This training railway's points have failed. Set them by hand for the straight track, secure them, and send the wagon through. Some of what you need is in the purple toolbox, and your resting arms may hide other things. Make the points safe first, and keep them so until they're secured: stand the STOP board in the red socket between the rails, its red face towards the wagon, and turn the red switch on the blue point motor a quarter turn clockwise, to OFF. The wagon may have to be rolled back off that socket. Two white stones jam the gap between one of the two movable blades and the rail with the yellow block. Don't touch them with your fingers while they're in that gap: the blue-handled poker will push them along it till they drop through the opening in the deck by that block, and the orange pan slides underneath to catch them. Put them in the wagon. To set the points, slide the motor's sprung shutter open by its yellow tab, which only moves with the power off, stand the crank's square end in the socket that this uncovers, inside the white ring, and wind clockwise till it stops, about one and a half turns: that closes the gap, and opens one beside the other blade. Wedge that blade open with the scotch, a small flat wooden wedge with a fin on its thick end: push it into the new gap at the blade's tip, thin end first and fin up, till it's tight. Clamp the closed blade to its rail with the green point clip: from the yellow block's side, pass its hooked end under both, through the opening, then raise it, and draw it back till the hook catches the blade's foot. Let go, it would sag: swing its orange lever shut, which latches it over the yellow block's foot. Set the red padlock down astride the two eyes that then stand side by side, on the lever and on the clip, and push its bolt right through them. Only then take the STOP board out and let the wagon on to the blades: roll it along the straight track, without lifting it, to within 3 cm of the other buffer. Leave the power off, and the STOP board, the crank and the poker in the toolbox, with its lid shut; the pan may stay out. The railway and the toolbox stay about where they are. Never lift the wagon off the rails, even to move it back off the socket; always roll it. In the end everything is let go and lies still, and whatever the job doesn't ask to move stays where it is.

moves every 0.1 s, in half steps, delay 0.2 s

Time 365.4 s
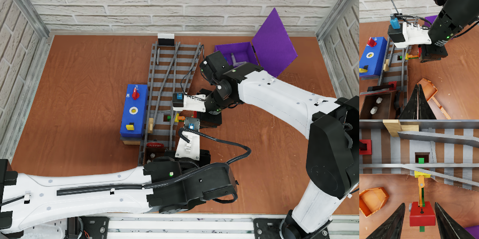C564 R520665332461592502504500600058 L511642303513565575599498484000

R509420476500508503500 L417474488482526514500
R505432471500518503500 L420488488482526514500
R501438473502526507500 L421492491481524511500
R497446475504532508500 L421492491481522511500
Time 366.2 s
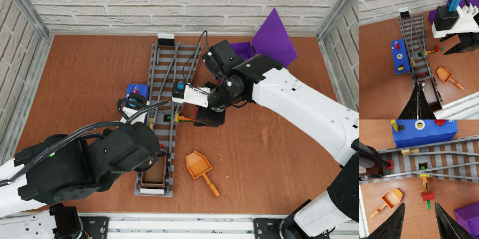C564 R520650327459591507518500598058 L484628303521575563595499470000

R491460483507542511500 L427516493482516506500
R491460485509540512500 L428518494482516506500
R488462486509542512500 L431516494482518504500
R488464483509542512500 L433516495483520502500
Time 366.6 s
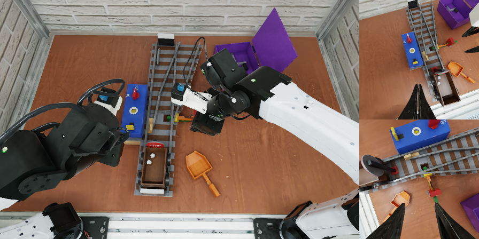C564 R518646321459590515536501593058 L467629305517581557595501470000

R487464484509542512500 L438516494484520500500
R484464482513548513500 L469510491488522499500
R481464482519552515500 L500504490492524497500
R475464477522556517500 L520502491497522495500
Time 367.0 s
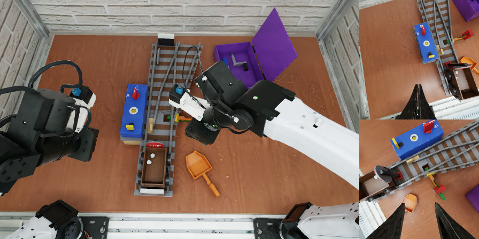C564 R516643316460589522550501587058 L453631306514585551596501472000

R474462482525560517500 L519498495499516494500
R471464488526564518500 L516496500502510494500
R470466489528566520500 L514496501502508494500
R473468489528568520505 L513496503502506494500
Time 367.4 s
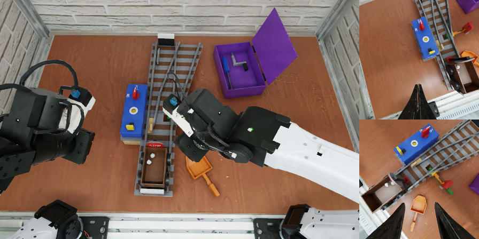C564 R510641307463585537568498573058 L451632304516587547594502465000

R475470490528568520505 L513496503501506493500
R473472492526570518500 L513496503501504493500
R472466490528570520500 L513496503501506493500
R475466493529568521500 L513496503502506494500
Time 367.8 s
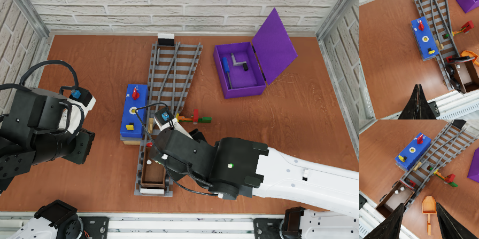C564 R504640300469580551582496557062 L451632304516587547593502464000

R482472496529568518500 L513496503502504494500
R485488509530564514500 L513496503502504494500
R486498517530558511500 L512496501501504493500
R495500519527546508500 L512496501501504493500
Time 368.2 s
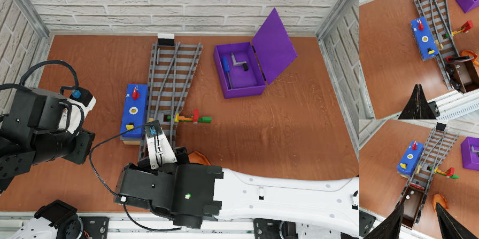C564 R496639294480573565595497532062 L452632304517587546593502464000

R501498524523536506500 L512496501501504493500
R503492525522526505500 L513496503502504494500
R501490524520520503500 L513496503502504494500
R501492521519516502500 L512496504502504494500
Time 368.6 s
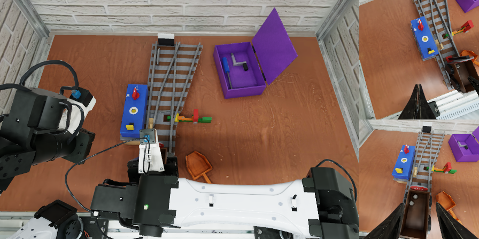C564 R492643295495567574600499508062 L452632304516587546593502464000

R501492521517514501500 L512496504501504493500
R498492522517512501500 L513496503502504491500
R498492522516510500500 L513494503502504494500
R500490520516510500500 L513496503502504494500
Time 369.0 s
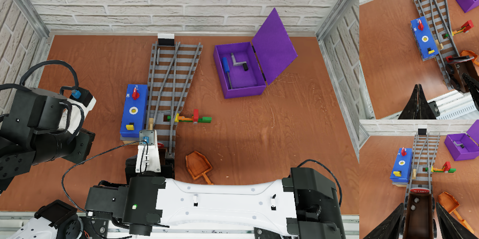C564 R491645296499564577600500501062 L452632304516587546593502464000

R502486520513508500500 L512496504502504494500
R505482517511506499500 L512494504502504491500
R508480516511504499500 L512494504502504491500
R506480515512502497500 L512496504502504494500
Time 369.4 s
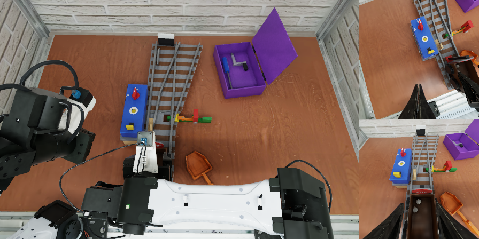C564 R489647297501563578600501498062 L452632304517587546593501464000

R506482515512502497500 L512496504502504494500
R506482515511502496500 L510494503502504494500
R508482516511502496500 L510496503502504494500
R506482515510502497500 L512496504502504494500
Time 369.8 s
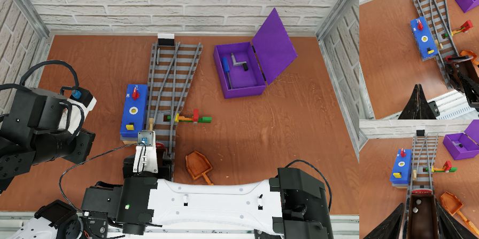C564 R489647297501563578600501497062 L452632304517587546593501464000

R506482515510502497500 L512494504502504494500
R507482513510502497500 L510494503502504494500
R507482513510502497500 L510496503502504494500
R507482513510502497500 L510494503502504494500
R506482515510502497500 L512494504502504494500
R507482513510502497500 L510496503502504494500
R504484511510502497500 L510496503502504494500
R505484509510502497500 L510494503502504494500
R504486511508502496500 L512496504502504494500
R504486511507502498500 L512494504502504494500
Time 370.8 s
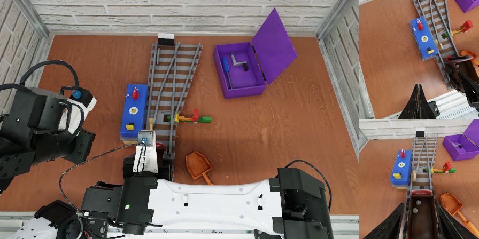C564 R490646297502562579600501497062 L452632304517587546593501464000

R504488511507502498500 L510494503502504494500
R504488508507500498500 L510496503502504494500
R504490508507500498500 L510496503502504494500
R504490508507500498500 L512494504502504494500
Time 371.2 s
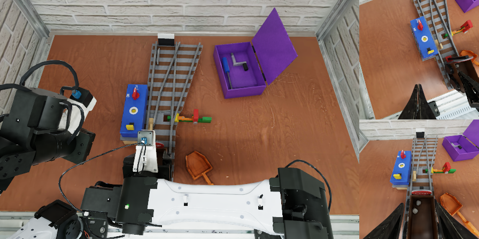C564 R490646298502561579600501497062 L452632304517587546593501464000

R505490509507502498500 L510496503502504494500
R505490509507502498500 L510496503502504494500
R505488509507502498500 L510494503502504494500
R504490508507500498500 L512494504502504494500
R504490508507500498500 L510496503502504494500
R505490509507502498500 L510494503502504494500
R505500522504502498500 L510496503502504494500
R505506532 L512496504502504494500
R504510534501502498500 L512494504502504494500
R505512532507500498500 L510496503502504494500
R503510528512498497500 L510494503502504494500
R504510524515498497500 L510494503502504494500
R503500525517498498500 L512494504502504494500
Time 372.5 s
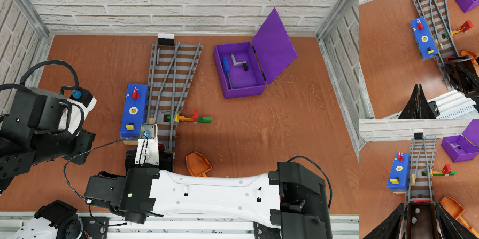C564 R491648302504561579600501495062 L452632304517587546593501464000

R500494526516500500500 L512494504502504494500
R502494527516500500500 L512494504502504494500
R505496527513500500500 L510494503502504494500
R505498522511500499500 L510494503502504494500
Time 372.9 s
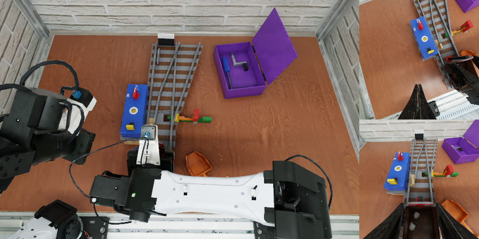C564 R491650304503558582600500496062 L452632304517587546593501464000

R504496514507500498500 L510496503502504494500
R504494508 L510494503502504494500
R505494507 L510494503502504494500
R505494507 L509494505502502494500
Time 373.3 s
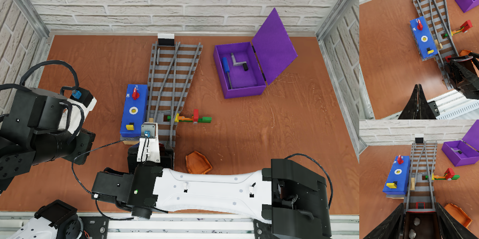C564 R491650306503555584600501496062 L452632304517587546593501463000

R505494507 L509494505502502494500
R505496507 L509494505502502494500
R503496505 L509494505502502494500
R505494504 L509494505502502494500
R503494502 L509494505504502495500
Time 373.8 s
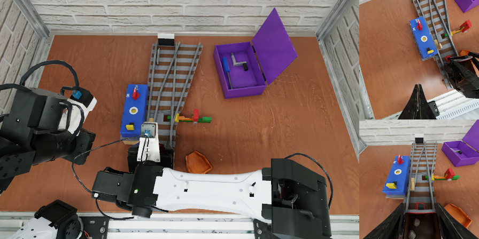C564 R491650307503555584600500496062 L452632304518587546593501463000

R503494502 L506494505
R503494502 L503496505
R503494502 L502496504
R503494502 L503498502
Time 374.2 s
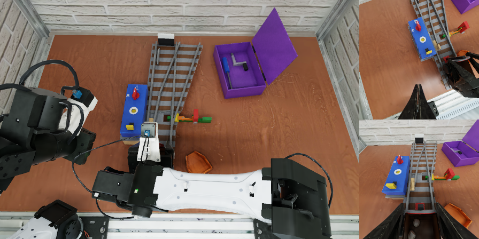C564 R491651307503555584600500496062 L453632304519587546593499462000

R503494502
R503494502
R502494501
R502494501
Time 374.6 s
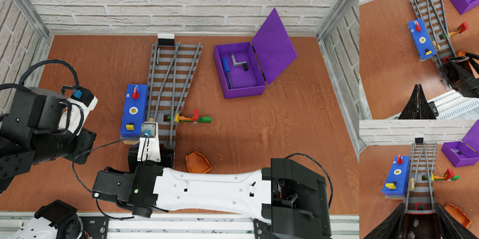C564 R491651307503555584600499496062 L453632304520587546593499462000

R502494501
R502494501
R502496501
R500496500
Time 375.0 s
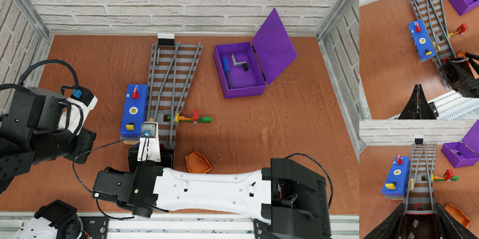C564 R491650307504554584600499496062 L453632304520586547593499462000

R500494500
R500494500
R500494500
R500492500502500501495
R500492500502500501495
R500492500500500503494
R500492500500500503494
R500492500500500503494
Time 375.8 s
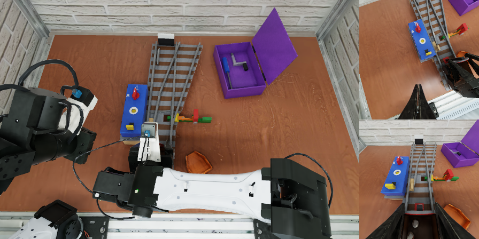C564 R491650307504554584600499496057 L453632305520586547593499462000

R500492500500500500494
R503492500500500500494
R503492500500500500494
R503492500500500500494
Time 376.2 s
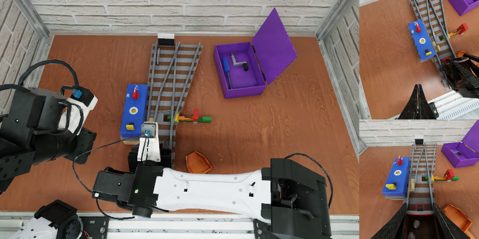C564 R491650307503553584600500496049 L453632305520586547593499462000

R503492500500500500495
R503494500500500500495
R503494500500500500507
R503492500
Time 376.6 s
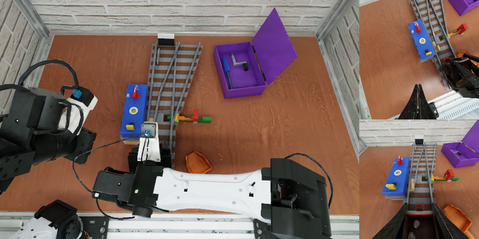C564 R491650307503553584600500496048 L453632305520586547593499462000

R503492500
R503492500
R503492500
R503492500
R503494500
R500492500
R500494500
R500494500
R500494500
R500494500
R500494500
R500494500
R500496500
hold
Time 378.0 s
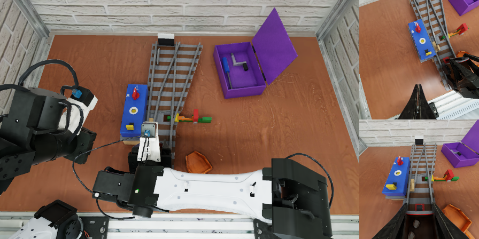C564 R491650307503553584600500496048 L453632305520586547593499462000

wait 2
R494490501500500503500
R490482503501500506500
R490474503
R490466503
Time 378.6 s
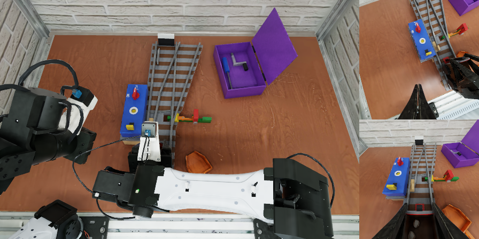C564 R491649307503553584600500496048 L453632305520586547593499462000

R492462501
R494462501
R498458499
R501456498500500500500
